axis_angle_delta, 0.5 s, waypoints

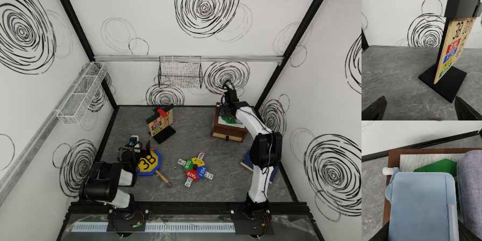R 528 -250 173, 60 -14 -79, -23 -97 0, 64. L 344 282 109, 98 -11 -17, -10 -99 7, 94. Camera -137 52 894, 64 -1 -77, 0 -100 1

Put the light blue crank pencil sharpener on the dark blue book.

right position: -4.7 -2.3 7.7; rotation: 0.05 -0.32 -0.95 16.1; gripper: 5.9
